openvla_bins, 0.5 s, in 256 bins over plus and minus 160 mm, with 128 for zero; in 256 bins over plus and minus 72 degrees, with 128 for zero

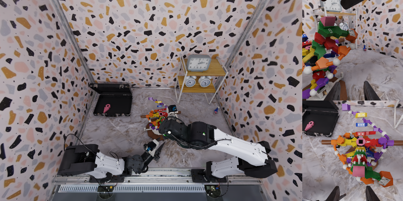R 81 125 638, -25 -11 96, 97 -9 24, 34. L 56 230 696, 69 -58 43, 72 54 -43, 34. Camera 879, 2 -64 -77

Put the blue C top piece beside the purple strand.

128 128 128 128 128 128 94 128 128 128 128 128 128 94
